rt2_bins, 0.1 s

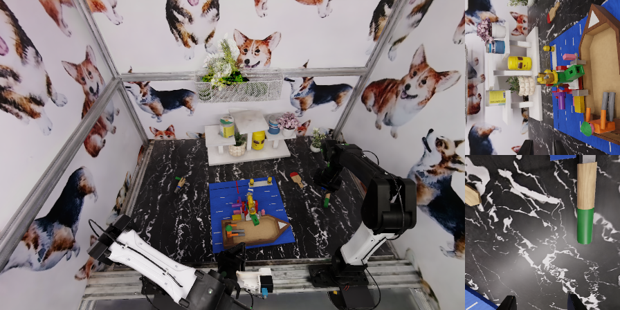R 307 -315 107, -1 0 -100, -56 -83 0, 35. L 41 50 232, 80 -46 -39, -43 0 -90, 16. Camera -145 74 863, 66 -1 -75, -3 -100 -2

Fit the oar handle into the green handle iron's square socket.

0 130 121 124 128 128 128 151 128 128 128 128 128 128 210
